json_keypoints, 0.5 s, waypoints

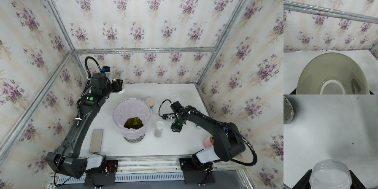R 236 -205 66, 8 3 -100, 88 -47 5, 57. L 393 194 386, 89 -28 -36, -21 -95 23, 63. Camera -127 53 878, 64 -2 -77, -2 -100 0
{"right": {"points": [227.4, -209.4, 185.4, 202.4, -187.4, 63.8, 270.6, -223.3, 67.7]}, "left": {"points": [286.6, 227.6, 429.3, 384.8, 154.4, 395.7, 401.9, 233.2, 376.4]}}

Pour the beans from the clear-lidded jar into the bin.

{"right": {"points": [221.6, -214.3, 154.4, 195.6, -199.0, 34.5, 247.6, -227.8, 34.3]}, "left": {"points": [333.8, 241.7, 385.0, 433.4, 177.2, 348.9, 448.2, 237.2, 337.4]}}
